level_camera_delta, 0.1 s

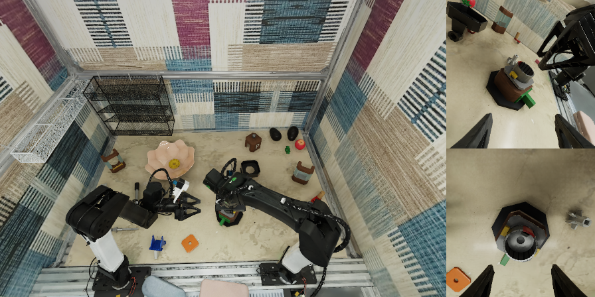R 18 772 354, 0 97 26, 100 1 -2, 62. L -115 807 366, 99 15 4, 12 -55 -82, 67. Camera 893, -1 77 64, 100 1 0

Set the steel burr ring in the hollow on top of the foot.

R494506493506507498524 L493497501500500500501
